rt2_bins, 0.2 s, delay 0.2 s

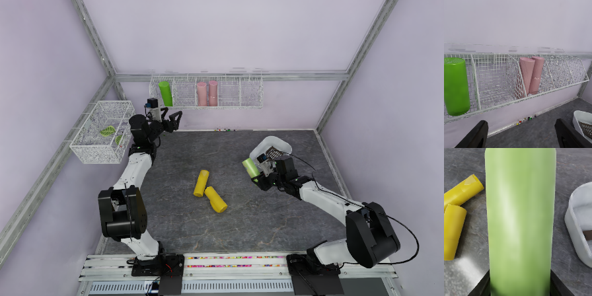R 335 -107 124, 50 55 -66, 64 -76 -15, 41. L 519 263 361, 88 -47 4, -47 -87 12, 72. Camera -118 58 896, 63 -1 -78, -1 -100 0

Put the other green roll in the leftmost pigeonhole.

0 133 135 133 138 116 134 255 116 112 119 127 127 114 55
